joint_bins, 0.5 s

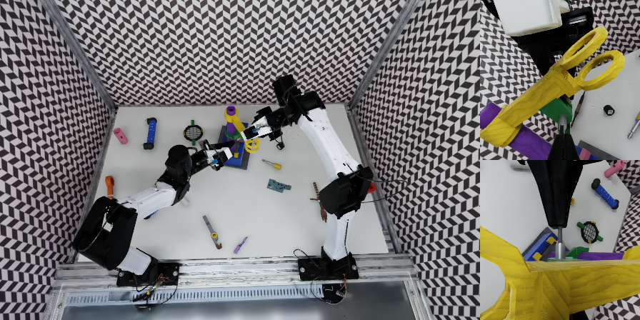R joints 21 116 124 -72 -35 -100, 403 -49 255, 13 65 -75, 75 43 50, 15. L joints -27 90 43 48 30 41, 363 22 251, 54 -84 2, -63 -42 -66, 2. Camera -92 19 943, 49 -3 -87, -3 -100 2

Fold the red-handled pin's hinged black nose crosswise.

128 128 128 128 128 128 0 128 128 127 129 127 128 0
